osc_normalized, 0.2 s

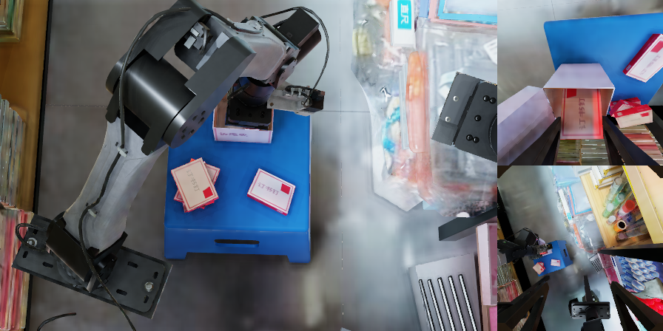R 277 -175 783, 46 0 -89, -1 -100 0, 92. L 328 124 370, -2 14 -99, -96 -27 -2, 57. Camera -9 0 1459, 22 7 -97, 34 -94 1

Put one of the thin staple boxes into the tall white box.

[0.000, 0.000, 0.000, 0.000, 0.000, 0.000, -1.00, 0.007, -0.004, -0.014, -0.004, -0.013, 0.000, 0.08]
